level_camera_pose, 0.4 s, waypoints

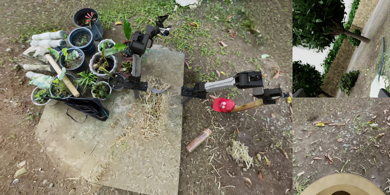R 1020 1031 283, 85 51 -10, -12 0 -99, 53. L 179 832 857, 82 -25 52, 38 91 -17, 90. Camera 1578, 1 96 28, 100 -1 0
R755758321585551490488500401053 L545708464582475552538591483090

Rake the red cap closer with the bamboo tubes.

R754753324587547490489500401012 L545708464582475552538591483089
